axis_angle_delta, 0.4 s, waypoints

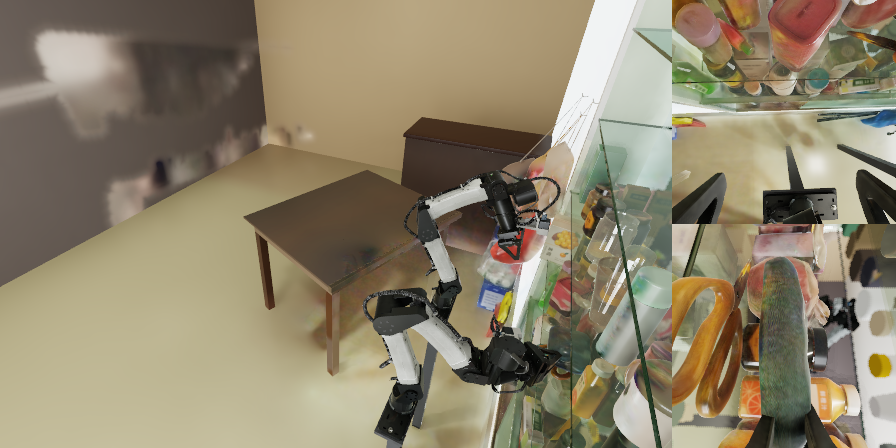R 336 -55 336, 71 70 -5, 5 3 100, 17. L 193 268 427, 49 -2 -87, -2 -100 2, 94. Camera 129 -884 1160, -39 74 -54, 89 46 0

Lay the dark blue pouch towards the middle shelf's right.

right position: -0.6 0.0 0.4; rotation: 0.62 -0.74 0.26 1.9; gripper: 0.3
left position: 0.0 0.0 0.0
